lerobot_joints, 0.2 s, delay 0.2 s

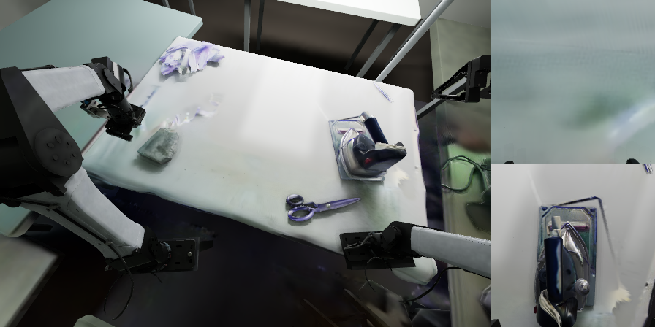R joints -14 77 98 -83 -5 -11, 276 -362 318, 47 -2 -88, -2 -100 1, 95. L joints 13 116 83 -47 -15 -60, 395 447 50, 10 29 -95, 96 -27 2, 70. Camera 38 78 562, 39 -3 -92, -4 -100 2
{"right_j1.pos": -13.6, "right_j2.pos": 76.6, "right_j3.pos": 97.8, "right_j4.pos": -83.2, "right_j5.pos": -5.1, "right_j6.pos": -11.3, "right_grip.pos": 100, "left_j1.pos": 13.1, "left_j2.pos": 116.4, "left_j3.pos": 83.0, "left_j4.pos": -47.0, "left_j5.pos": -15.3, "left_j6.pos": -60.4, "left_grip.pos": 74}

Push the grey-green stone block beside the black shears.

{"right_j1.pos": -13.6, "right_j2.pos": 76.6, "right_j3.pos": 97.8, "right_j4.pos": -83.2, "right_j5.pos": -5.1, "right_j6.pos": -11.3, "right_grip.pos": 100, "left_j1.pos": 13.3, "left_j2.pos": 120.4, "left_j3.pos": 82.1, "left_j4.pos": -44.3, "left_j5.pos": -15.4, "left_j6.pos": -60.6, "left_grip.pos": 74}
